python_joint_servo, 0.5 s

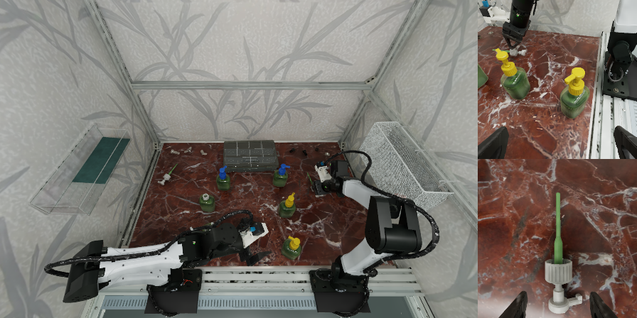R joints -5 95 53 -19 -6 -15, 386 -320 67, 50 5 -86, 19 -98 5, 52. L joints -74 55 29 2 -1 1, 101 -18 195, 27 -87 -40, -96 -30 -1, 92. Camera -115 56 886, 64 1 -77, 1 -100 -1
right.servo_j([-0.085, 1.659, 0.933, -0.325, -0.096, -0.259])
right.gripper.move(0.052)
left.servo_j([-1.287, 0.957, 0.507, 0.043, -0.017, 0.019])
left.gripper.move(0.092)

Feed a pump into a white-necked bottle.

right.servo_j([-0.098, 1.650, 0.919, -0.281, -0.134, -0.278])
right.gripper.move(0.053)
left.servo_j([-1.294, 0.964, 0.509, 0.030, -0.026, 0.003])
